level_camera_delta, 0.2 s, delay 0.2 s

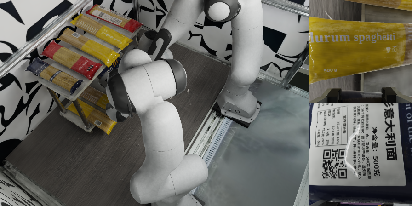R -118 1059 859, -33 94 0, -81 -28 51, 45. L -204 1058 718, -15 94 31, -82 -30 49, 45. Camera 1177, -2 84 54, 100 2 0

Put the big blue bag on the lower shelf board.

R477508511505499505501 L481510517503501505500
